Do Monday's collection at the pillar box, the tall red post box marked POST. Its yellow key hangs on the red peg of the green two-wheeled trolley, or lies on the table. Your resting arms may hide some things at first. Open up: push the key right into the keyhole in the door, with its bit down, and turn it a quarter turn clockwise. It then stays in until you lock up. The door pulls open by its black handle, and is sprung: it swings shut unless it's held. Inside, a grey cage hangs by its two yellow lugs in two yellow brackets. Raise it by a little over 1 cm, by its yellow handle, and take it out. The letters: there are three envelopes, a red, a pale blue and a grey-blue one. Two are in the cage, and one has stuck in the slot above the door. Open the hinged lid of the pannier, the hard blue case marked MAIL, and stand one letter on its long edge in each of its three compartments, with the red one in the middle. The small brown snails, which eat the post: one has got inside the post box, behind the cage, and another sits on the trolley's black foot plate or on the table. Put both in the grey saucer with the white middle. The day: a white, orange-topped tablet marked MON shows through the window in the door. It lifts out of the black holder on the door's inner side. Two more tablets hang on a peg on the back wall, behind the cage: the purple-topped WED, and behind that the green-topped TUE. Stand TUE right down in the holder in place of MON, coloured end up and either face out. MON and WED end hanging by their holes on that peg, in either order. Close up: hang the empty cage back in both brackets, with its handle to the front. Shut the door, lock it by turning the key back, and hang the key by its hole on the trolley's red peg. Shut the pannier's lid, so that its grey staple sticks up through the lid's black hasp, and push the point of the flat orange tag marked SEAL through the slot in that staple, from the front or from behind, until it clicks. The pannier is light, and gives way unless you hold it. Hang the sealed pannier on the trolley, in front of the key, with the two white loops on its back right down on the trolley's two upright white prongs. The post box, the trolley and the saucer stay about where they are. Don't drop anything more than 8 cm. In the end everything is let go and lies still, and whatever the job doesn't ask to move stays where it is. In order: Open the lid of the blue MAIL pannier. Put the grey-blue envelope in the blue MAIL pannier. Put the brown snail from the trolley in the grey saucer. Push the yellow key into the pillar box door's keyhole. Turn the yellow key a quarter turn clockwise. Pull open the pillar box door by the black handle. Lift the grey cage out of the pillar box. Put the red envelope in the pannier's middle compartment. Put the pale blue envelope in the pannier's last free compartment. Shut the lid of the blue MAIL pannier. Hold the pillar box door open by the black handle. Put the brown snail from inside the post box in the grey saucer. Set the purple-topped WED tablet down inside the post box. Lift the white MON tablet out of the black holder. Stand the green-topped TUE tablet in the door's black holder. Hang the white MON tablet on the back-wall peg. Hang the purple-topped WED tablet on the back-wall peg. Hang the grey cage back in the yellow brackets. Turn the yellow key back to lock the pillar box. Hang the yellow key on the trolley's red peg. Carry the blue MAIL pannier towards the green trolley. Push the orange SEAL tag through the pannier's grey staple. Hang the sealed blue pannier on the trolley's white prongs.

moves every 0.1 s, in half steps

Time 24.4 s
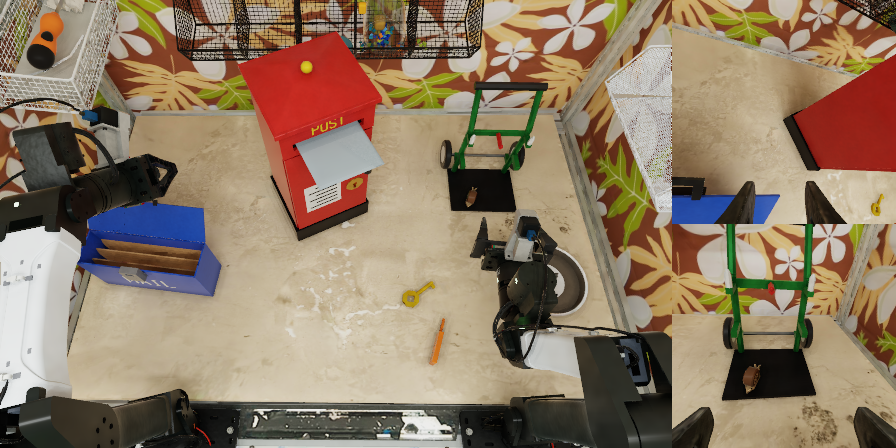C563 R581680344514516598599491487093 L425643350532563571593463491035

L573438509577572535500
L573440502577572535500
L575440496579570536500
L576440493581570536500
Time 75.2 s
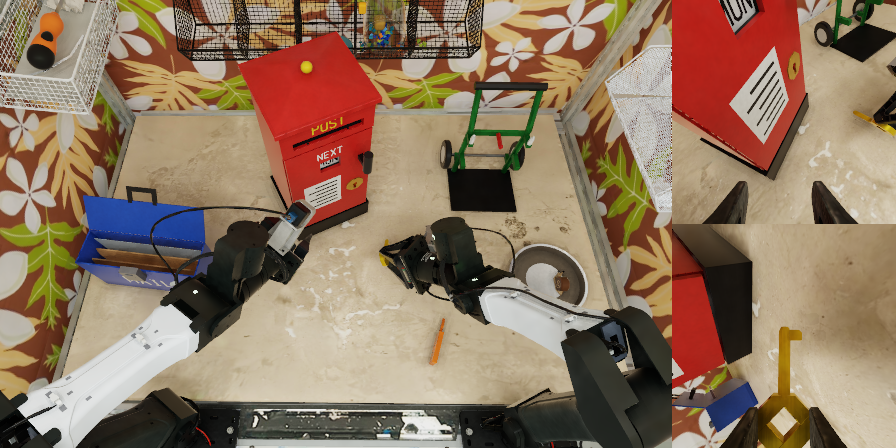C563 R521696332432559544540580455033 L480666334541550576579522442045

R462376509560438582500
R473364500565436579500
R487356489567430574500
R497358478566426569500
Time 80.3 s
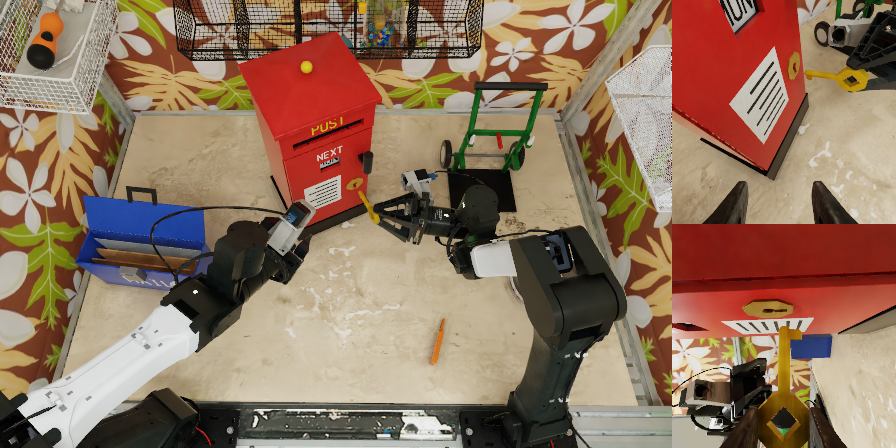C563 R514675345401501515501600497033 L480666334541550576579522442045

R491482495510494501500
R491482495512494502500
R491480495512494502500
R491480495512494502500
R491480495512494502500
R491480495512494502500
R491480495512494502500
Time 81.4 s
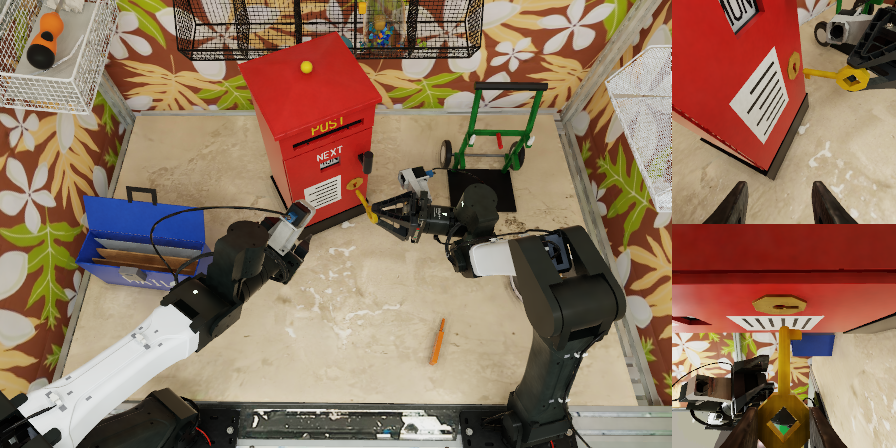C563 R513673344401500512500600501033 L480666334541550576579522442045

R500494500
R500494500
R500494500
R500494500
R498494506
R498496512502504501500
R498496514
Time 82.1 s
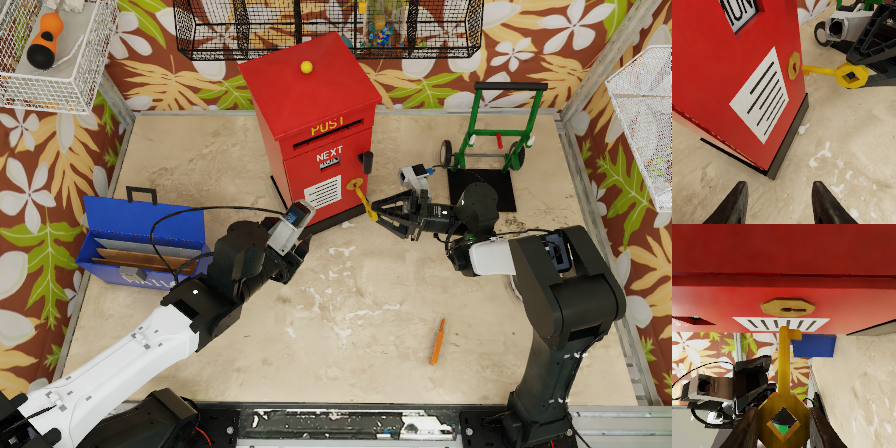C563 R513672345401499512500600503034 L480666334541550576579522442045

R498502514
R498504512
R499508510
R499512508494504498500
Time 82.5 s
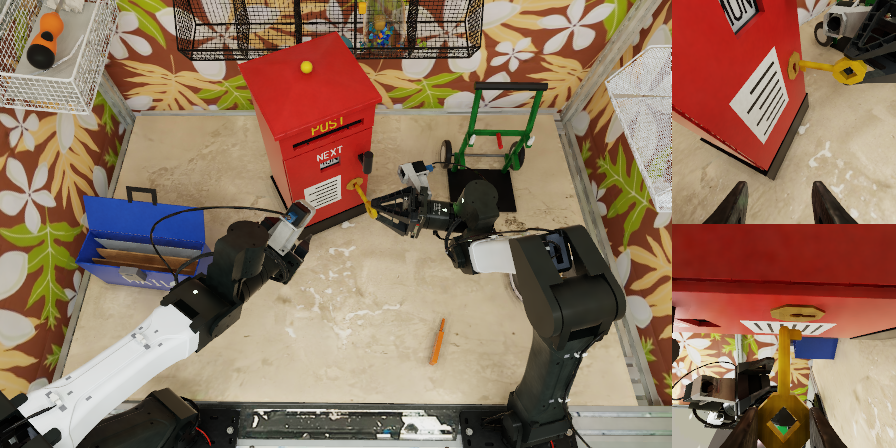C563 R512671346401499512499600504033 L480666334541550576579522442045

R500512506494504500500
R500512506494504500500
R500512506494504498500
R500510506496504499500
R500510506496504499500
R500510506496504499500
R500508506496504499500
R500508506496504499500
R500508506496504499500
R500508506496504499500
R500508506496504499500
R500508506
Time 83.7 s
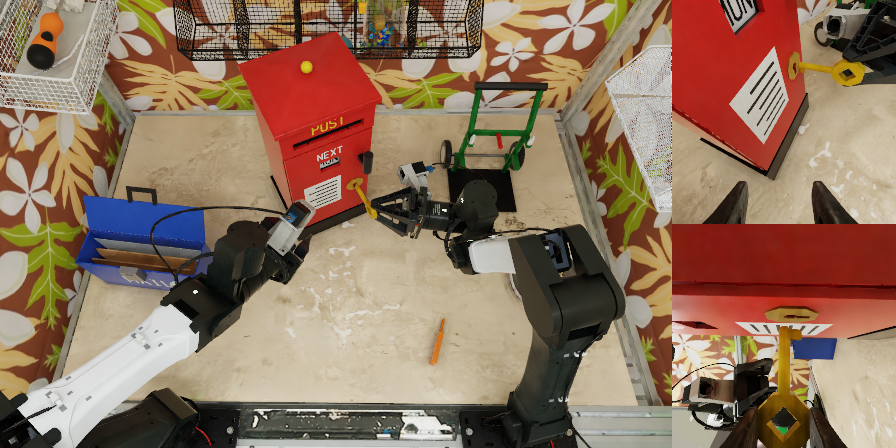C563 R512672346401499512500600503033 L480666334541550576579522442045

R499506504
R499506502
R499504502
R499504502
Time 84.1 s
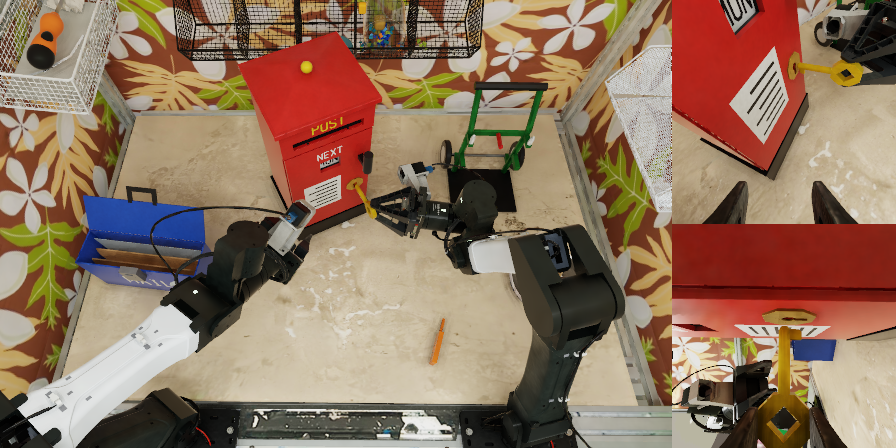C563 R512672346401499513500600502033 L480666334541550576579522442045

R499504502
R500504500
R500504500
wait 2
R502504501
R499504502
R499504504
R495506509497500501500
R494504513
R493502517
R492498518
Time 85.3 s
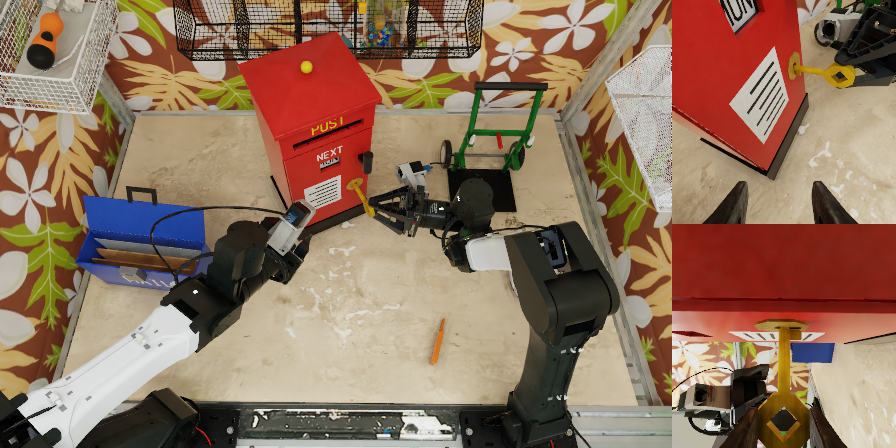C563 R511673348401499513500600503033 L480666334541550576579522442045

R493496517
R493500515
R493500515
R493500515
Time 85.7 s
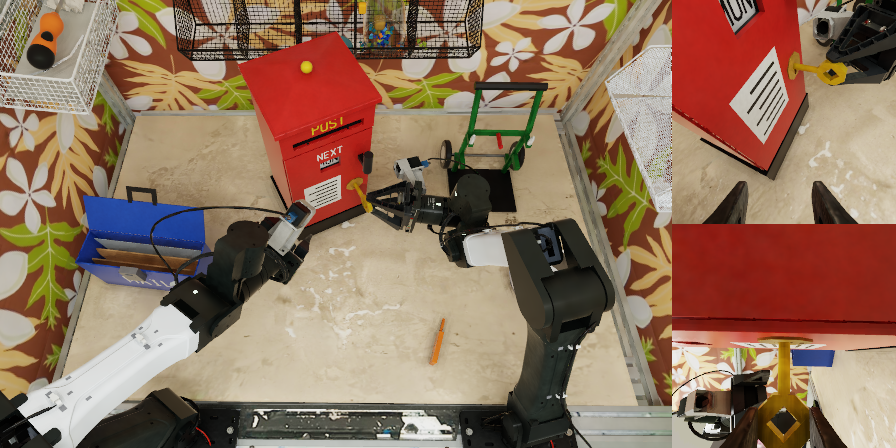C563 R510673350401499513500600503033 L480666334541550576579522442045

R493500517
R493500517
R493500515
R495500509
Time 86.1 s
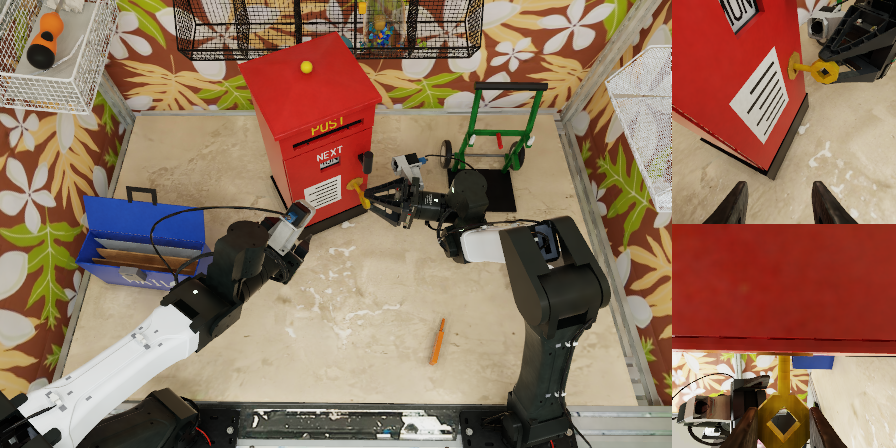C563 R509673352401499513500600503033 L480666334541550576579522442045

R498500508
R500500500500500500500
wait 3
R500500500500500500519
R500500500500500500519
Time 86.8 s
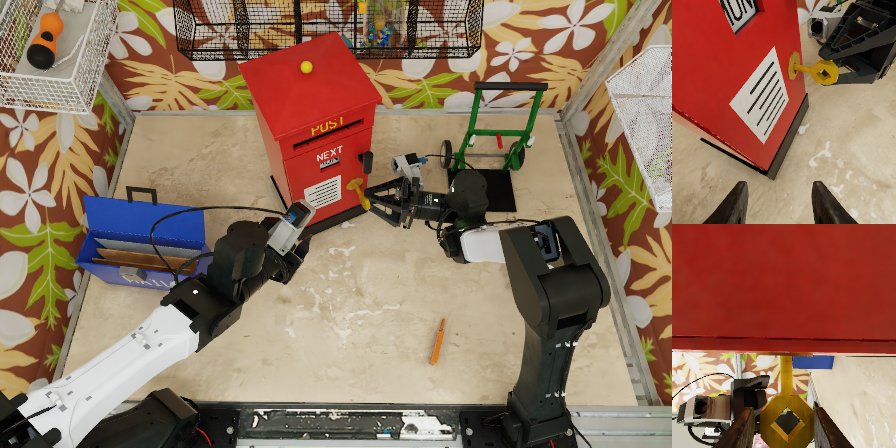C563 R509673352401499513500600503045 L480666334541550576579522442045

R500500500500500500513
hold
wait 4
R528500496
R556502495
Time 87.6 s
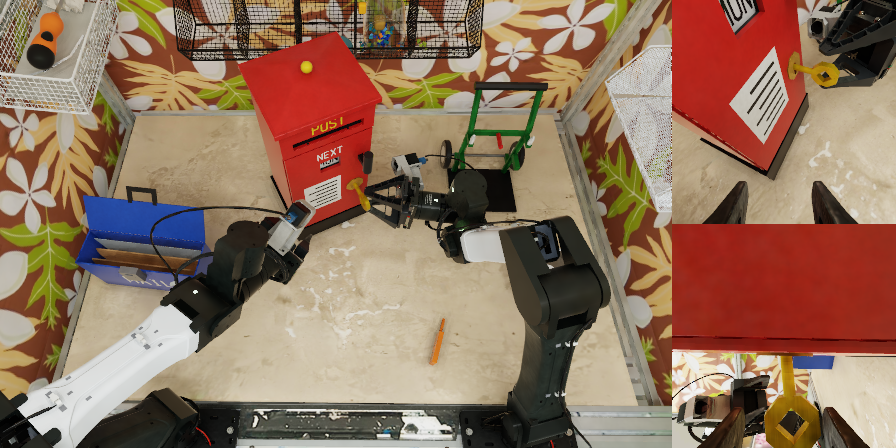C563 R510673352401499513500600503052 L480666334541550576579522442045

R578504487519514493500
R590504480540528487500
R566496471559536481500
R540484475573542475500
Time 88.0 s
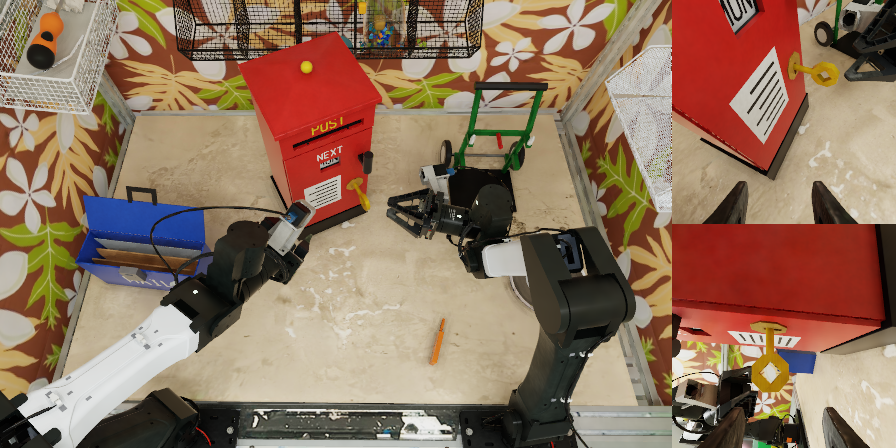C563 R522676349404503526507599515052 L480666334541550576579522442045

R514486481577544468500
R499492483577546464500
R490494484576546459494
R494494487575548457494
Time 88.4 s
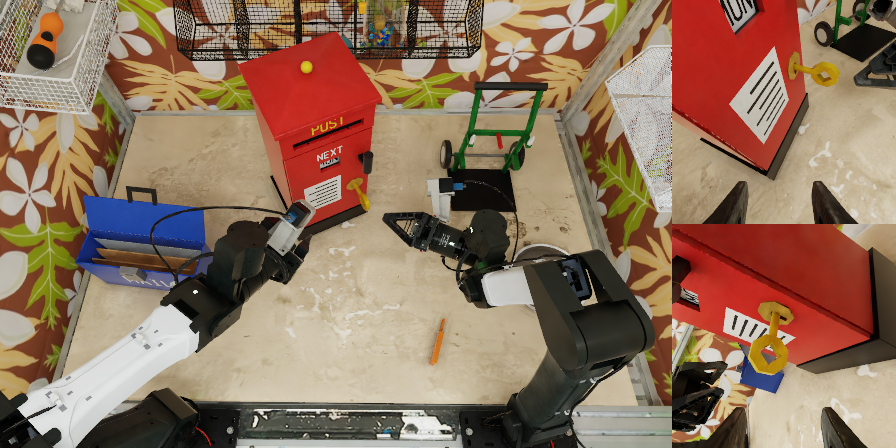C563 R520678343411508545530586542048 L480666334541550576579522442045

R500488494575550455500
R505482497576550453500
R509474499574550452500
R511470499575550450500
